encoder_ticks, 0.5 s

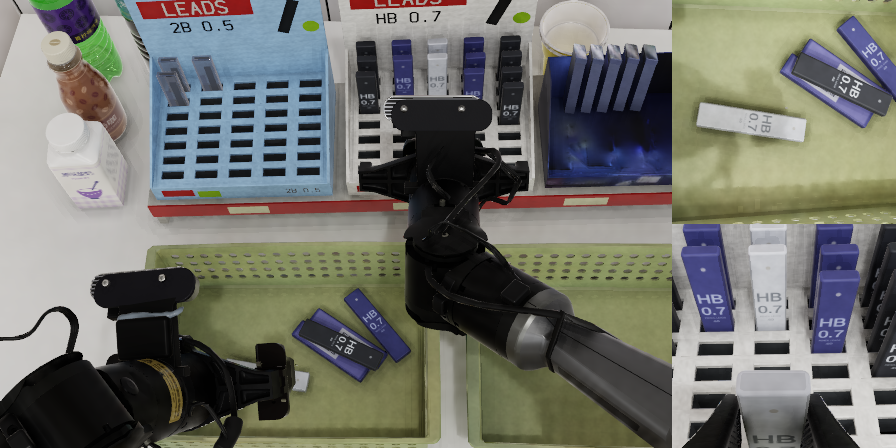R joints 50 116 -91 -67 44 88, 445 16 161, 85 5 -53, 5 -100 -1, 19. L joints -47 57 -50 13 61 -53, 200 181 179, 41 -17 -90, 6 -98 21, 98. Camera -3 -3 879, 44 14 -89, 10 -99 -10
2617,3367,1009,1284,2554,3054,19,1519,2699,1483,2198,2747,1446,98

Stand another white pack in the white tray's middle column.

2608,3381,989,1283,2544,3038,12,1507,2706,1481,2229,2731,1419,99
